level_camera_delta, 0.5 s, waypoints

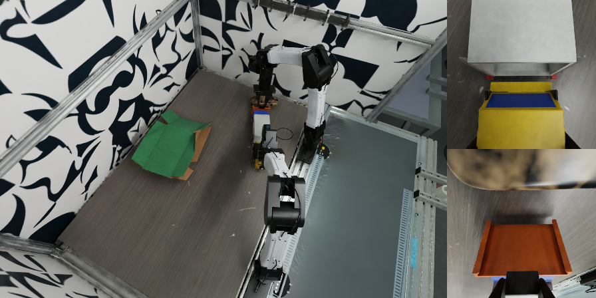R 194 853 750, -2 93 -37, 100 -1 -6, 29. L 180 890 510, 4 82 57, 100 0 -6, 58. Camera 944, 0 87 50, 100 0 0

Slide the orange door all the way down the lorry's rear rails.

R500500501500500500486 L502500524500499501487
